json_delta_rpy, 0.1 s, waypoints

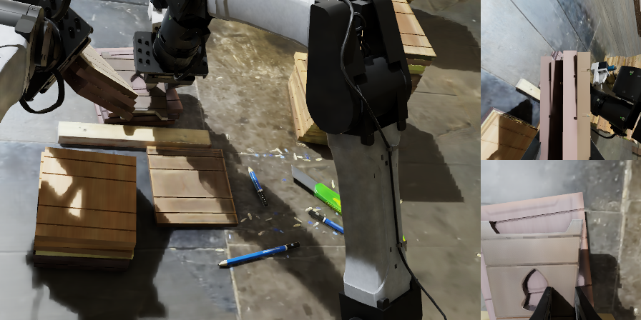R 466 -53 52, 30 -1 -95, -2 -100 1, 25. L 341 115 215, 67 -36 -65, 36 -61 71, 33. Camera -252 200 738, 59 -37 -72, -23 -93 28

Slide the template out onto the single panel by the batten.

{"right": {"position": {"x": -32.5, "y": -12.2, "z": 23.8}, "rotation": {"roll": 0.5, "pitch": -0.4, "yaw": -0.2}, "grip": 0.13}, "left": {"position": {"x": 0.3, "y": 0.8, "z": 0.2}, "rotation": {"roll": -0.3, "pitch": -0.3, "yaw": 0.2}, "grip": 0.02}}
